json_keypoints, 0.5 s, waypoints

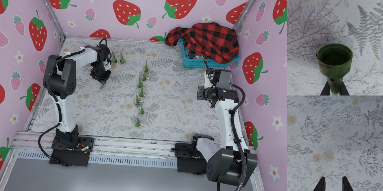R 259 -327 156, 56 0 -83, -1 -100 0, 22. L 363 213 35, -2 0 -100, -25 -97 1, 13. Camera -186 -38 876, 49 1 -87, 6 -100 2
{"right": {"points": [191.6, -326.8, 255.1, 258.9, -306.2, 155.6, 258.6, -348.4, 155.7]}, "left": {"points": [365.6, 212.5, 155.5, 358.6, 196.6, 35.6, 367.0, 228.6, 35.4]}}

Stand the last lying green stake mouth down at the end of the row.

{"right": {"points": [191.5, -326.8, 254.9, 258.8, -305.9, 155.5, 258.6, -348.7, 155.5]}, "left": {"points": [312.8, 227.1, 178.3, 310.0, 217.1, 58.4, 309.6, 237.1, 58.4]}}
